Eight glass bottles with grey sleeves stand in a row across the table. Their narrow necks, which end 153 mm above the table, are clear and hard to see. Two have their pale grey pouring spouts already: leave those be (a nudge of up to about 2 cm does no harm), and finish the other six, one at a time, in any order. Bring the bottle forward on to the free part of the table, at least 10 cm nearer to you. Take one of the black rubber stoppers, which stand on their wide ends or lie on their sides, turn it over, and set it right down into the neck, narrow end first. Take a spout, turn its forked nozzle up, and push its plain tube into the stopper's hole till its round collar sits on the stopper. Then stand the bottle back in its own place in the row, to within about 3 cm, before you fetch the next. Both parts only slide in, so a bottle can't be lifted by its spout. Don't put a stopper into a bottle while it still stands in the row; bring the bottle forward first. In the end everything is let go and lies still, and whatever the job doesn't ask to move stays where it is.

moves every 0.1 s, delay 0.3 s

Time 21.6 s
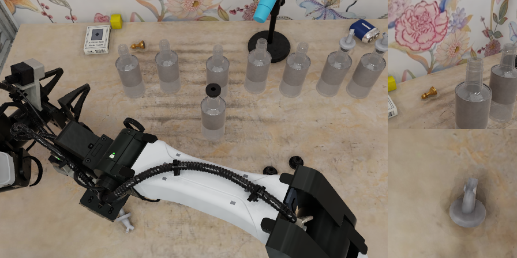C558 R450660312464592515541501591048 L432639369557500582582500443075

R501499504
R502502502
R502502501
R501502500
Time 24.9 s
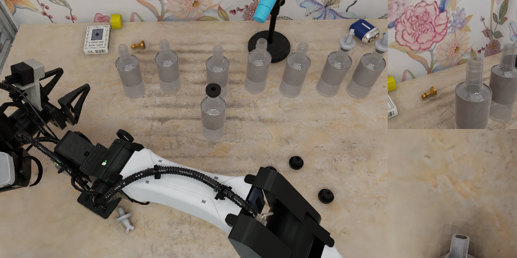C558 R444674318464591519547500588031 L432639369557500582582500443075

hold
hold
hold
R502477498500499504490
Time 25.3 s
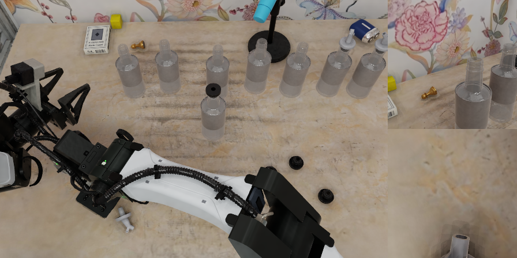C558 R443673319464591520547499588031 L432639369557500582582500443075

R504455496501498507490
R511419502502497518490 L507500498500501500500
R516382509504495530490 L514499496500503500500
R528371526506494540490 L535499489501509500500
R535376542509493545490 L554497484501514500500
R546405547512491543490 L573496478502519500500
R549429544515488539490 L580493475502521500500
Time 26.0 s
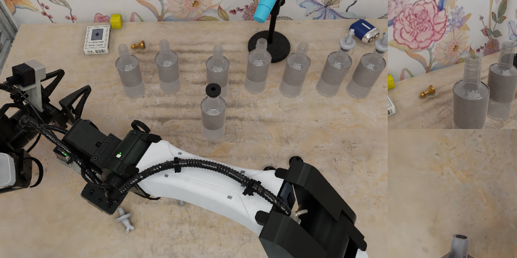C558 R448663317458589518546504589031 L432639368558501582582500442075

R552444538520485536490 L583490473503522499500
R553443536526484536490 L582490473502522499500
R558441537533484535490 L576491475502520499500
R562440536539484533490 L570492477501519499500
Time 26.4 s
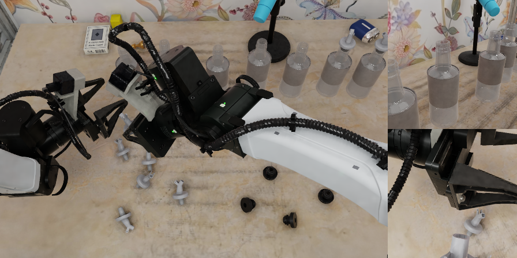C558 R468633335425561527543514589031 L456641361574502568568499426075

R556451530537487525490 L550491486502513499500
R548463522533489518490 L534492494501509499500
R527477509523492510490 L516497500499504499500
R512494500512494504490 L506500503
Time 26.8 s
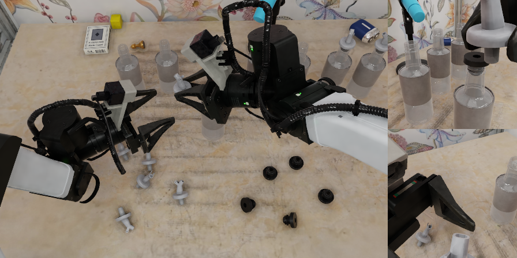C558 R491626352411531533536505593031 L481640350588501548548500412075

R502510495504495501490 L503503504
R502520495499497499490 L502503504
R503523496497498498490 L502503504
R504523497497498498490 L502503504
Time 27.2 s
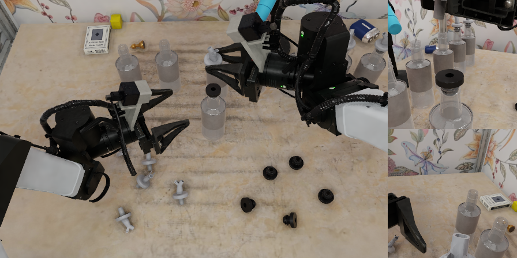C558 R502618359407514535534489593031 L487638348590499543543502410075

R504522495495499498490 L502503503
R505524494493499497490 L501503502
R505519494494499497490 L501502501
R505514495495499498490
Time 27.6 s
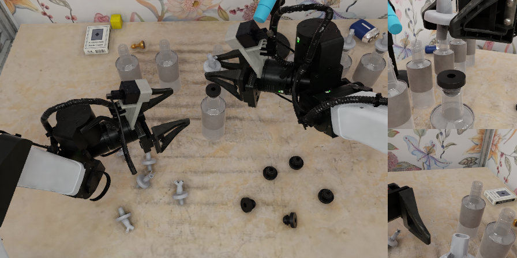C558 R501622359407516534533491594031 L487638349590499543543502410075

R505511495497499498490
R504510495498499499490
R504509495
R504509495
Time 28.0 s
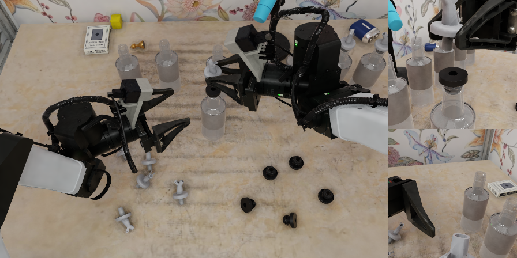C558 R502626359408519533533494594031 L487639350590500543543499410075

R503507496
R502503497
R500501498
hold
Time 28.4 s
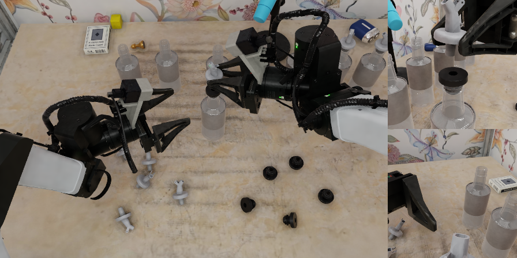C558 R503628358408520533533495594031 L487639350590500543543499410075

hold
hold
hold
R499503499499499499490
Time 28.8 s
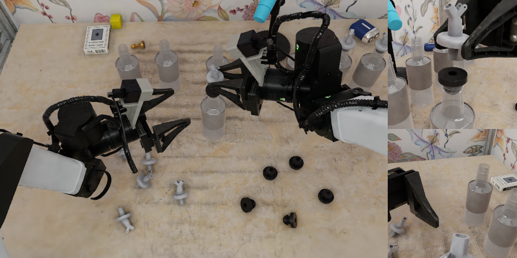C558 R503629357407520532532495595031 L487639350590500543543499410075

R498507498498499499490
R497509498497499499490
R496511498497499499490
R496510498497499499490
R497508498
R498505498
R498503498
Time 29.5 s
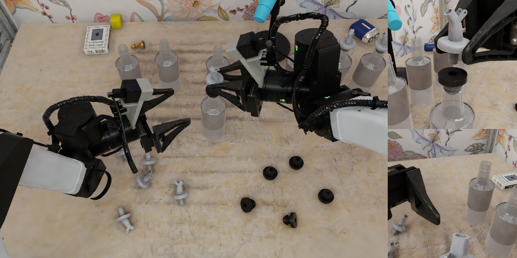C558 R503630357407521531531496595031 L487639350590500543543499410075

R497503498
R497503498
R498503499
R499502500
hold
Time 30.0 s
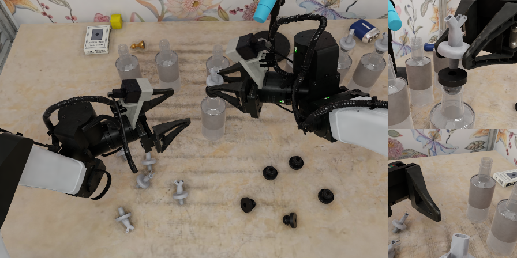C558 R503631357407522531531497595031 L487639350590500543543499410075

hold
hold
hold
hold
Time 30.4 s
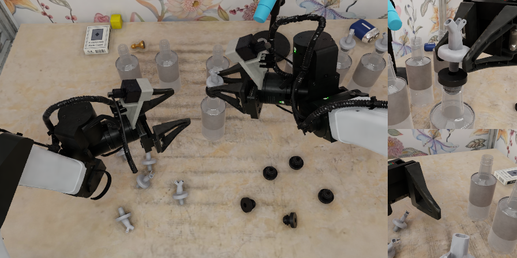C558 R503632357408522531531498595031 L487639350590500543543499410075

hold
R498499500
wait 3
R500498501
R500498501
R500498501
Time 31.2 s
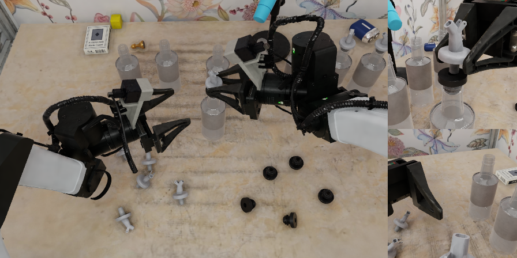C558 R502632357407522530531498595031 L487639350590500543543499410075

R500498501
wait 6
R500500501
R500501501
R500506501499500500490
R500510501498500499490
R500515502497500499490
R500517501496500499490
R500515501497500499490
R500512501
R501507500
R501505500
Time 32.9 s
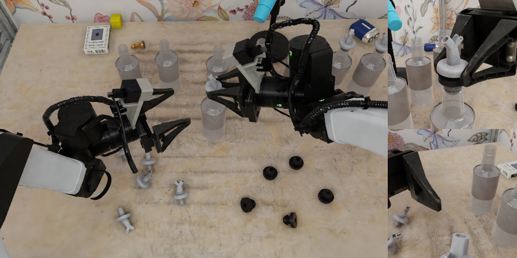C558 R502635357408524530531500595031 L487639350590500543543499410075

R501503500
R501503500
R501503500
R501503500
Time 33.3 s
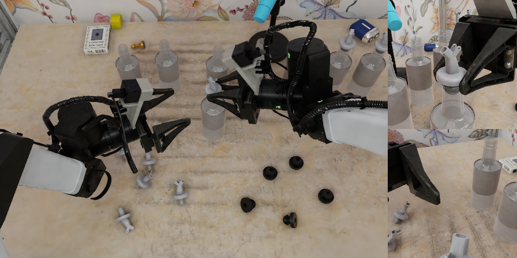C558 R502638357408525529531502595031 L487639350590500543543499410075

R501503499
R501503499
R501503499
R501503499
R500503498
R500503498
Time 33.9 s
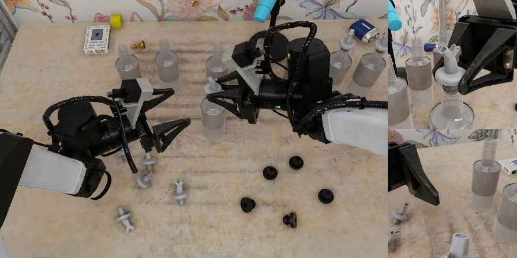C558 R502638358408525529531501595031 L487639350590500543543499410075

R500502499
R501502499
R501502499
R500502499498500499525 L500517501498499506495
